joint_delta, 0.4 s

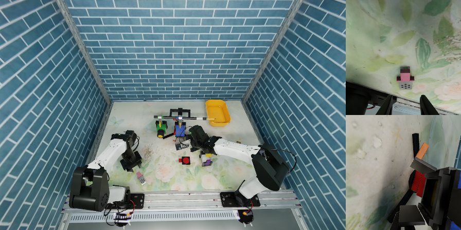R joints 42 90 52 -10 4 -71, 312 -39 86, 52 39 -76, 74 23 63, 6. L joints -7 76 47 -71 9 -41, 151 260 66, -20 -14 -97, 57 -82 0, 37. Camera -127 61 877, 64 -2 -77, -2 -100 1

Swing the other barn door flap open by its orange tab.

R500501502499498500511 L500500500500500500501
